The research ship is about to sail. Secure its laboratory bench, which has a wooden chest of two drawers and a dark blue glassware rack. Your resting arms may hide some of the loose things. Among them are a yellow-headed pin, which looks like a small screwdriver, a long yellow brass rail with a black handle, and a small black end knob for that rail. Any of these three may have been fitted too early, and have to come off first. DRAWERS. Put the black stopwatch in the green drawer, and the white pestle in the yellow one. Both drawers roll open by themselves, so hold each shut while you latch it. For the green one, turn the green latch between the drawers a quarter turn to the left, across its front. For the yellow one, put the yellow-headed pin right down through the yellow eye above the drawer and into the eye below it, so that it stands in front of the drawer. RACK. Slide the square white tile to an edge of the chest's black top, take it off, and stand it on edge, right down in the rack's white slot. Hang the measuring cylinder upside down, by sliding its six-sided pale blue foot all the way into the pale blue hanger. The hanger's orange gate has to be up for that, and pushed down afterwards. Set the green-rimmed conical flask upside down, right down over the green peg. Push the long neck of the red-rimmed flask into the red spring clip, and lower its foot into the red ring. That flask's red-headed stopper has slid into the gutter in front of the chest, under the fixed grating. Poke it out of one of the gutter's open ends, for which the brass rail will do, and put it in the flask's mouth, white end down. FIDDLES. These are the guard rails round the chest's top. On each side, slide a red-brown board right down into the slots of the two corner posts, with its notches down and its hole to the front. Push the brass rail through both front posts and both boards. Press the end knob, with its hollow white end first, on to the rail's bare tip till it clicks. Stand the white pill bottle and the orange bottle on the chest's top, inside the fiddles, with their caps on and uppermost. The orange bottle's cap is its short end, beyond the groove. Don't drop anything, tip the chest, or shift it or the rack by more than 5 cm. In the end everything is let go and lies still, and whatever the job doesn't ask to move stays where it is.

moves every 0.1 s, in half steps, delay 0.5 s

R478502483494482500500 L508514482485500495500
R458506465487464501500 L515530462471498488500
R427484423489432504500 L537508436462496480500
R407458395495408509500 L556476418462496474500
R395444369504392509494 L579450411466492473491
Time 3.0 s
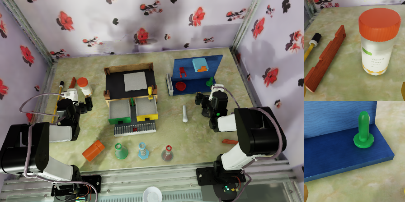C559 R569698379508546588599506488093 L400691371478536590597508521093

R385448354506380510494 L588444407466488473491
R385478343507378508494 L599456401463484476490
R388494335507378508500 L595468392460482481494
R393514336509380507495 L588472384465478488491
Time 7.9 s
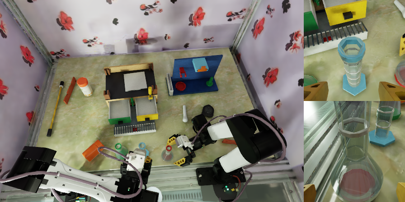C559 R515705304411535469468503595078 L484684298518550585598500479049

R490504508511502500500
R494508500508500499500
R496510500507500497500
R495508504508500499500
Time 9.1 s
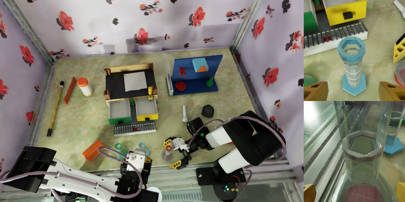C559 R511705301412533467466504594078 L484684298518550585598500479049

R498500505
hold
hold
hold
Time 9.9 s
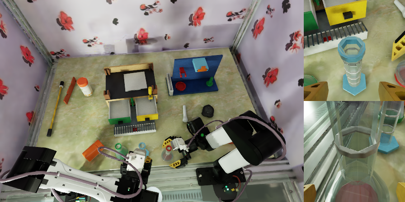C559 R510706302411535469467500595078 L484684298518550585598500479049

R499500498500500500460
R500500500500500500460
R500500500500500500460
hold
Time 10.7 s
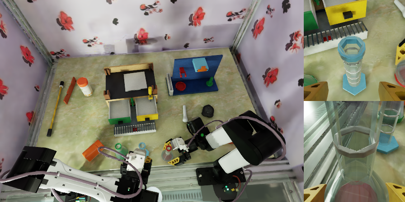C559 R510706302411535470468500595054 L484685298518550585598500479049

R510486481484500491490
R512460491484504493490
R510434503487506494490
R510420558496524501490
R516422606501542504490
R533436650503564503490
R540442673506574504490
R548446688509580505490
R550442699518584508490
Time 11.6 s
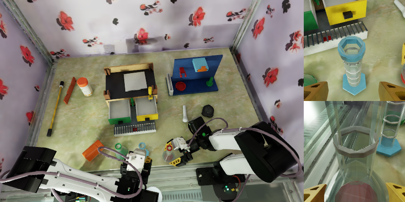C559 R511701302412536470469503595054 L484685298518550585598500479049

R555448706521586509490
R560452708521588509490
R564462707520588507490
R568464705524588506490
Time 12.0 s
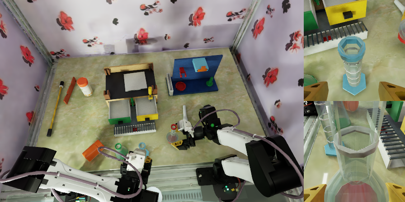C559 R517694322407537501502504600054 L484685298518550585598500479049

R563470694526582505490
R560478681525576503490
R544474657522558502490
R531468638522542502490
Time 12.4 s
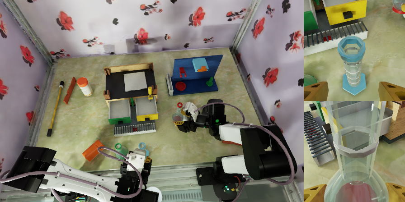C559 R525695347416539537542506590054 L484685298518550585598500479049

R514456608524524501490
R505456580524512501490
R501456553522506502490
R499454541522504502490
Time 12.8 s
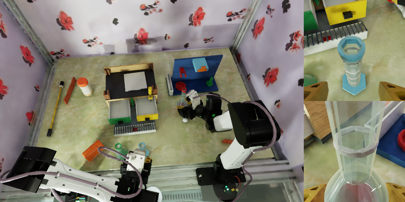C559 R533702370435543563572507569054 L484685298518550585598500479049

R499454537522504502490
R499454537522504502490
R501452536522504502490
R501452536522504502490
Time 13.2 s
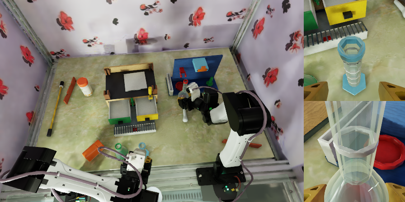C559 R535703382443543570579506561054 L484685298518550585598500479049

R502456532522504500490
R501462525520504501490
R499462526518502502490
R500460522520502501490
R501458519520502501490
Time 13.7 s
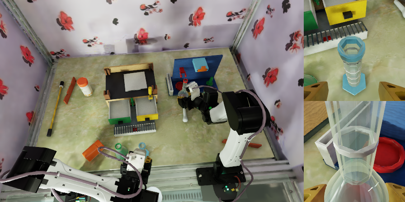C559 R535703383443542571580505560054 L484685298518550585598500479049

R501456514522502500490
R501452513522502500490
R501452513522502500490
R501452514522502500490
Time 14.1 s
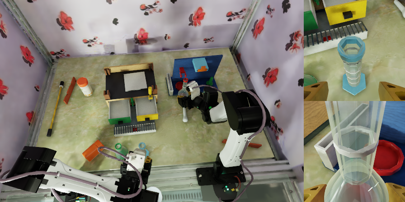C559 R535702383443541571580506560054 L484685298518550585598500479049

R501452514522502500490
R501452514522502500490
R501452514522502500490
R501452514522502500490
R501452514522502500490
R501452514522502500490
R501452514522502500490
R501452514522502500490
R502452510523502499490
R503450507524502501490
R504456494523504499490
R505462481522504500490
R507476467514502499490
R505494453502500499490
R504484462
R502470473
R502462493
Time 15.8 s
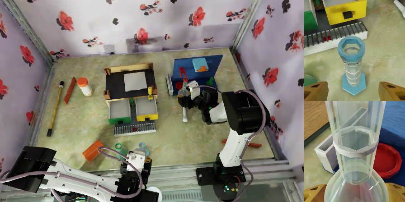C559 R535700384445537575581502559054 L484685298518550585598500479049

R500472504499500498490
R500492511
R499500513
R499508509497500499490
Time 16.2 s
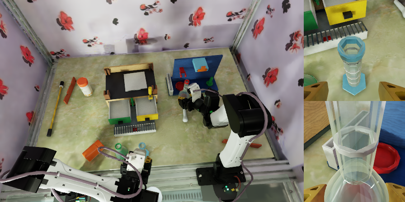C559 R536699381445536575581501559054 L484685298518550585598500479049

R500518506
R500524504493500498490
R500520506
R500514511
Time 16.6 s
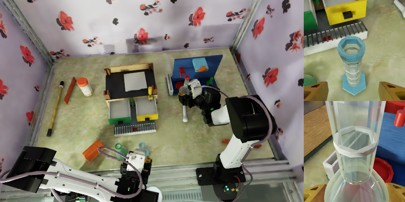C559 R535693383445532577581499559054 L484685298518550585598500479049

R500512506
R501508502
R501504497
hold
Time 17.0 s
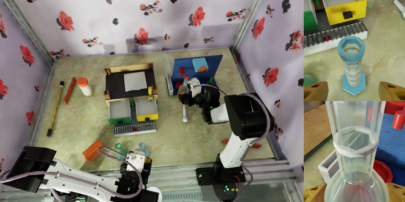C559 R535694385445533576581499559054 L484685298518550585598500479049

hold
R501502497
R501504497
R501504497
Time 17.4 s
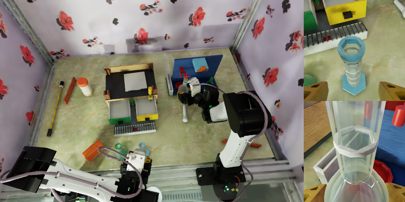C559 R535696386445534576581500559054 L484685298518550585598500479049

R501504497
R501504497
R501504497
R501502497
R501504497
R501504497
R501502497
R501502497
R501502497
R501502497
R501502497
hold
R499502498
R501502497
R501502497
hold
R499502496
R499504503
R499506509
R501506513
R498506518
R499502524
R498496527
R497492531
R496494529
R496494527
R496496529
R496496529
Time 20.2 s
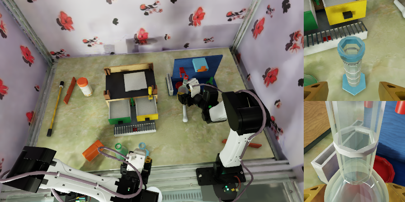C559 R535698387445535576581501559054 L484685298518550585598500479049

R496496529500500500490
R498496522
R498496518
R499500513
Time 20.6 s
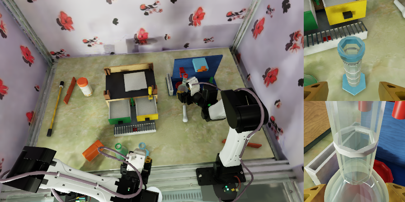C559 R534698389445535576581501559054 L484685298518550585598500479049

R498500512
R498500512
R499500513
R498500512
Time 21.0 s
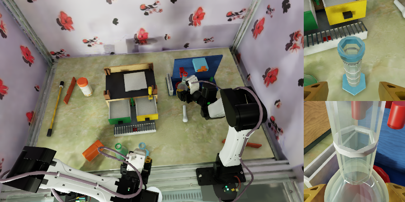C559 R534698391445534576581500559054 L484685298518550585598500479049

R498502505
hold
hold
R500500506
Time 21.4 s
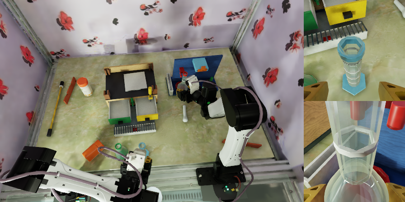C559 R534698392445535576581500559054 L484684298518550585598500479049

R498500512
R499498513
R497498514
R500500515
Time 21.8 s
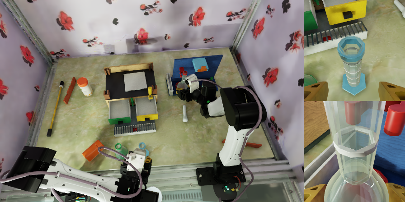C559 R534698393445535576581501559054 L484685298518550585598500479049

R499500513
R498498516
R497496519
R497494519
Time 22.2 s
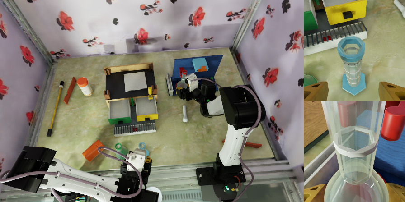C559 R534698394445535576581501559054 L484685298518550585598500479049

R498494522
R497494520
R498494518
R497494510
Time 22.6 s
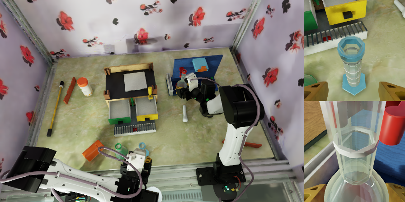C559 R534699396445536575581500559054 L484684298518550585598500479049

R498496501
R497498499
R497496499
R496502500
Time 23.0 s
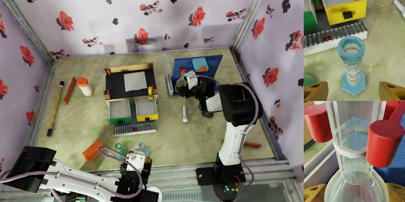C559 R534698399445536576581499559054 L484684298518550585598500479049

R496506500
R498506501
R498502501
R498494501
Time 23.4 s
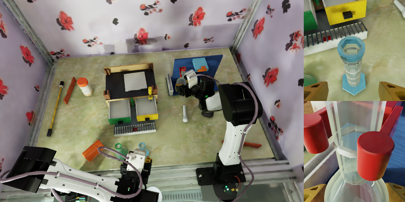C559 R534698400446536576581499558054 L484684298518550585598500479049

R496492501505498502490
R496492501505498502490
R496492501505498502490
R496492501
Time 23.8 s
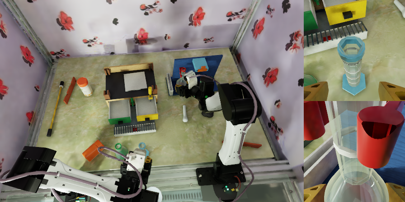C559 R534700400446537575581500558054 L484684298518550585598500479049

R498492501
R498492501
R498496501
R497504499
R497512499
